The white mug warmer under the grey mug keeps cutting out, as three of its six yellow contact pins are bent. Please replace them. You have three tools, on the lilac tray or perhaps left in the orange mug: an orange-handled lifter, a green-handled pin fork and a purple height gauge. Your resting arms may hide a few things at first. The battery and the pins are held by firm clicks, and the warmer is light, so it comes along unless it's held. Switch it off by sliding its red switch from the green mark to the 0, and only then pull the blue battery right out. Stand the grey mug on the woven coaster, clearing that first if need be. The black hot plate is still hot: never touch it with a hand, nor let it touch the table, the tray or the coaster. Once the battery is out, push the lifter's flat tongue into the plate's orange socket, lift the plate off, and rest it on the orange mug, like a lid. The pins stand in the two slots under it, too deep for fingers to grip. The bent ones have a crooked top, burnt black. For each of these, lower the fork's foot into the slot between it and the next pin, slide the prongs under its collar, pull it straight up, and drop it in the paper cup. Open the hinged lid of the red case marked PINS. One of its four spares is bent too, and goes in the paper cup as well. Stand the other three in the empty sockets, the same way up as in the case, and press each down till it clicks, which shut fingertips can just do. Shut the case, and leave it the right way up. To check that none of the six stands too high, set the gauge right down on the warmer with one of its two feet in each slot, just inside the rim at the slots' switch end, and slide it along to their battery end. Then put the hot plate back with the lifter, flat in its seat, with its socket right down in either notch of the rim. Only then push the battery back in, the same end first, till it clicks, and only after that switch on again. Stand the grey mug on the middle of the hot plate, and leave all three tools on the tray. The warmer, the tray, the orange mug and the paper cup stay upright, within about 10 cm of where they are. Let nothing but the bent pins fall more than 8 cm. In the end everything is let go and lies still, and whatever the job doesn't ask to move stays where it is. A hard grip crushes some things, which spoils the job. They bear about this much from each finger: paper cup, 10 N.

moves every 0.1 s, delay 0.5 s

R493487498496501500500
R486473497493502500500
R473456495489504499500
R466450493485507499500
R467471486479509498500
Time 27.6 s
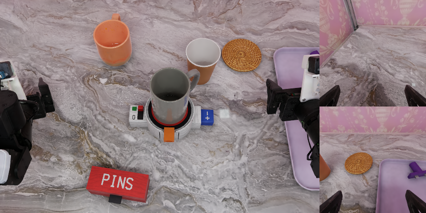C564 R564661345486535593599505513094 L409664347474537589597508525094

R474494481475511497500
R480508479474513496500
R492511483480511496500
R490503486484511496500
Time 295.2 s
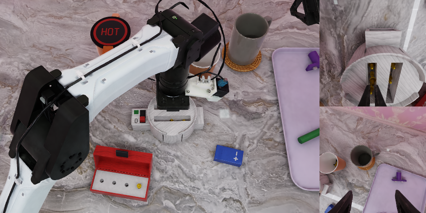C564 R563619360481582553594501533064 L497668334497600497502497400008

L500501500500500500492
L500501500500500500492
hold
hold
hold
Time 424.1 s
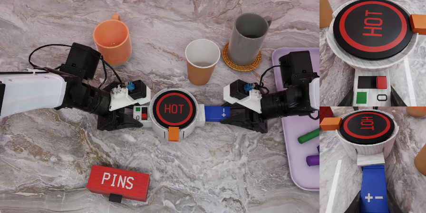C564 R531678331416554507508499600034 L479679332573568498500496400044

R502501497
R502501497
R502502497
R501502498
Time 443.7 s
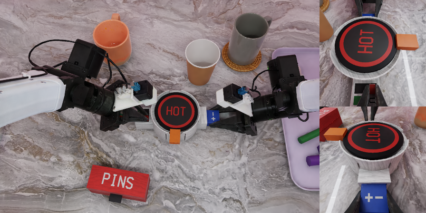C564 R524679329410544500500500600034 L483672328573569498498499400009

R496500499 L502500508
R494500499 L502500508
R494500499 L501499505
R495500499 L501500503
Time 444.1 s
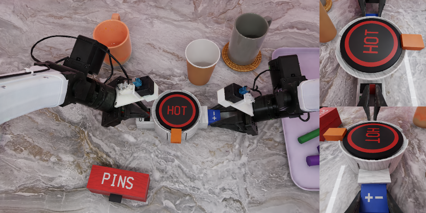C564 R525679330410544501501500600034 L483672331572569498498499400009

R495500498 L501500502
R496500498 L502499502
R496500498 L502499502
R496500498 L502499502
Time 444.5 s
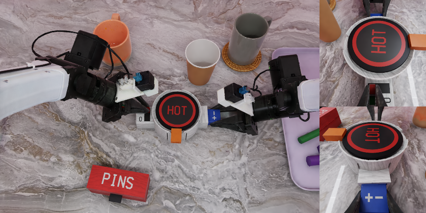C564 R525679330410544501501500600034 L483672334572569498499499400009

R497500498 L502499502
R497500498 L503499502
R497500498500499500521 L503499502
R497500498500499500521 L503500502
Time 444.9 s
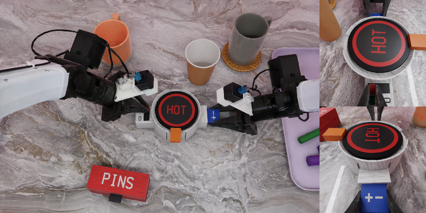C564 R524679330410544501501500600034 L483672334572569498499498400009

R499503498499500499515 L503500502
R505510500498502497500 L503499500
R505510500498501497500 L503499500
R504510500498501497500 L503499500
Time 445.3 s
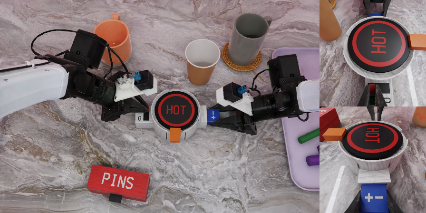C564 R524679330410543501501500600036 L483672334572569498499498400009

R504510500498501497500 L503499500
R504510500498501497500 L503499500
R504510500498501497500 L503499500501501499516
R504509500499501497500 L503499500501501499516
R504509500498501497500 L503499500501501499513
R504508500498501497500 L500497501
R503507500498501497500 L499496502
R502504500499501497500 L499496501
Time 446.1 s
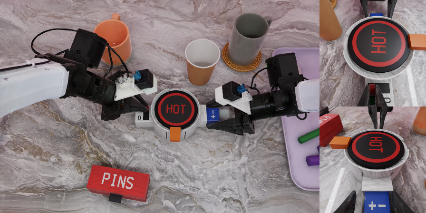C564 R522676330409541500499498600053 L483672334572569498499498400010

R509493500499501498500 L495485500
R516483500 L491474500
R523472504499505498500 L484462498500498499500
R526463507499509497500 L477454497501495499500
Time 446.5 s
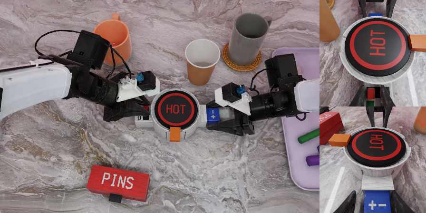C564 R522678330409541500499498600053 L484673334572569497498498400024

R523464511497515495506 L467460492500488499500
R520470514495520494506 L461470487499482499500
R513482511494516495500 L469487485497484500500
R514488511492519495500 L467494486496481500506
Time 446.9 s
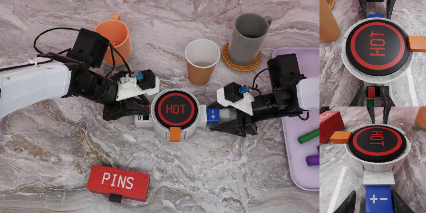C564 R525677329410543499500501600053 L483671334572569497498498400024

R517488515492522495500 L465494490497478500506
R515488513494519496500 L469496493498481501500
R516483517496521495507 L466491495499479501500
R517482519495523494507 L464491495500476501500
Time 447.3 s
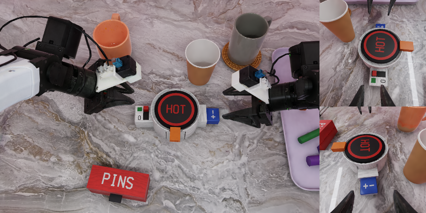C564 R531667333412546510513502599059 L474658333573567507508502400024

R514486515496519495500 L468497493498480501500
R515484517496521495500 L465494493499478501505
R517484520495523495500 L463493494499476501505
R514485517497519496500 L468499493498480501500
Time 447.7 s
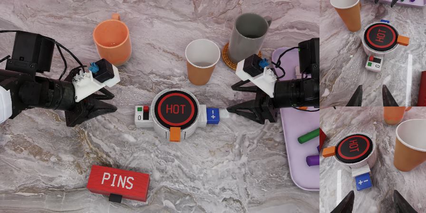C564 R534664335417552520529509595060 L466655329572567518525499403029

R513480521498521495507 L465496492498478501500
R514477524498523494507 L462497490497476500500
R511478521500519495500 L467501490496480501500
R511477522499521495500 L465499488496479501506
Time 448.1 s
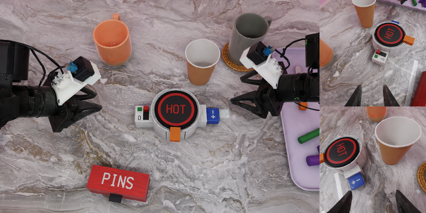C564 R538661338425558531546514588065 L457651327568566532543499410033

R512479523497523495500 L462500488495477500506
R510481520498519496500 L468504488495480500500
R511479523499521495507 L466502486495478500500
R512481524497524494507 L463502485495476500500
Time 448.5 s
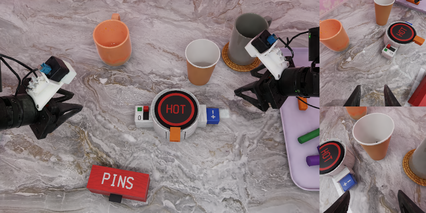C564 R541659342435564540563516576071 L447648326561564546560500420034

R509483520498520496500 L468504488495480500500
R509485523498522495500 L471504488495482500500
R511490524495524494500 L474506488494483500500
R509490529494528493507 L478507490495486500500
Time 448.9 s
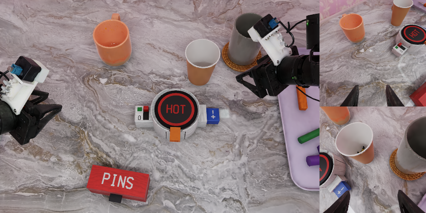C564 R543655348446570547575515564073 L438644324552564557574500433040

R509487531494530493507 L486506492497490500500
R511488531494531493508 L492508495497494500500
R512490528494531493500 L493509496497495501500
R511493520496524494500 L493509496497495501500
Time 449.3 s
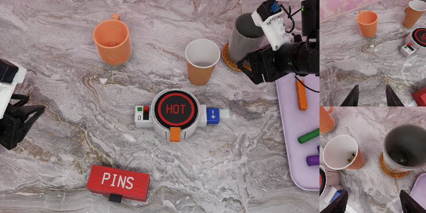C564 R544651353459574553586513549078 L429642321542564565584499446040

R511495515496522494500 L493509496497495501500
R510495513497520495500 L495507496497496501500
R508492516498519495500 L497504497499497501500
R507492514499516496500 L498501499
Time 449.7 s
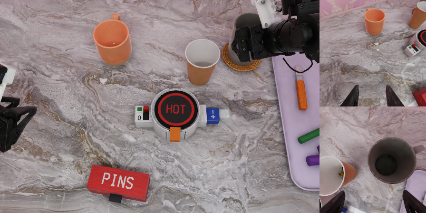C564 R543648363476581554596510527087 L426641320538564567588498452040

R507493510500513497500
R507494509500512497505
R506493510500511497505
R504492513501511496500
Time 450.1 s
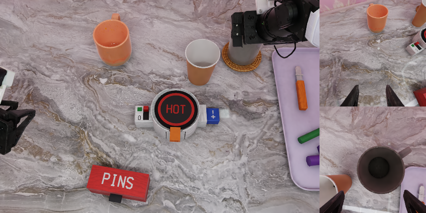C564 R543648368490585552599506508088 L425643319536566566589497455040

R504492512501511496500
R504494508501509497500
R505495505502507497500
R505495503503506498500
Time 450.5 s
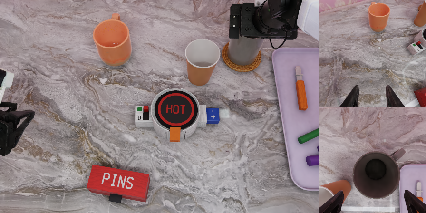C564 R544647371498587549600504498092 L425643319534566567590497456040

R504494504503505498500
R503494505504504498500
R502493506504503498500
R502494506504502499500
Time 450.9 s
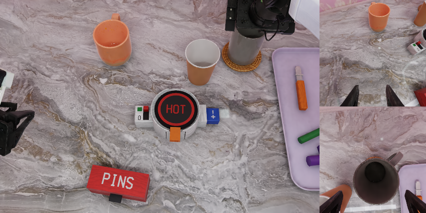C564 R543646373503588547600502491093 L425643319534566567590497456040

R501494506503502500500
R501495505503501500500
R500496504
R500499502
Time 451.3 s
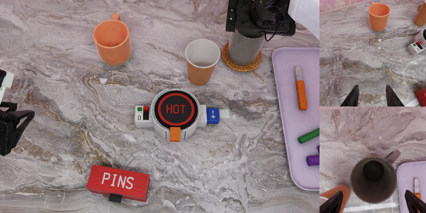C564 R544647373505588547599500489093 L425643319534566567590497456040

hold
hold
hold
hold
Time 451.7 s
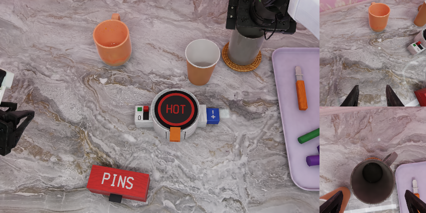C564 R545645374507587549599500487093 L425643319534566567590498456040

hold
R499511498
R499519497
R499519496
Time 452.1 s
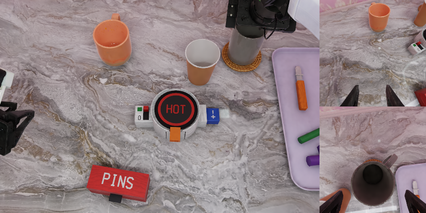C564 R544645374507586550599500487093 L425643319534566567590498456040

R499516501
R498510506
R498511507
R499512505
R500515504
R500516503
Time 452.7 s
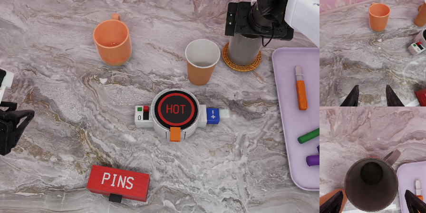C564 R545651373507587548599499487093 L425643319534566567590498456040

R500517503
R500517503
R501517503
R500515501
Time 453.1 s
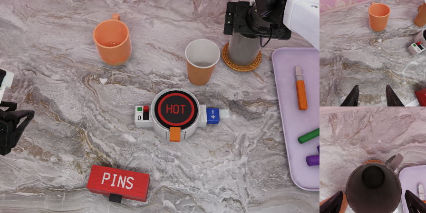C564 R544652375506586551599500487093 L425643319534566567590498456040

R501512500
R501510499
R501509499
R501510498
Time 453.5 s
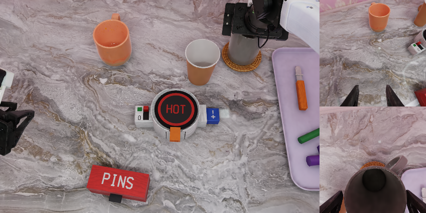C564 R544654377506586551599500487093 L425643319534566567590498456040

R501510498
R501509498
R501506499
R501502499
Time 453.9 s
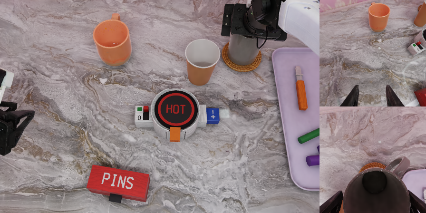C564 R544655377506586551599500487093 L425643319534566567590498456040

hold
hold
hold
hold
hold
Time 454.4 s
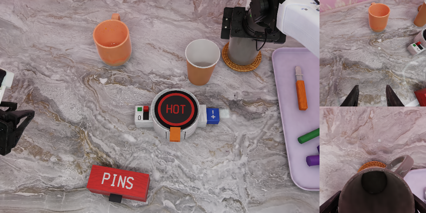C564 R544657377507587550599500487093 L425643319534566567590498456040

R500499500500500501460
R500499500500500501460
R500498500500500500460
R499499500500500500460
R499499500500500500460
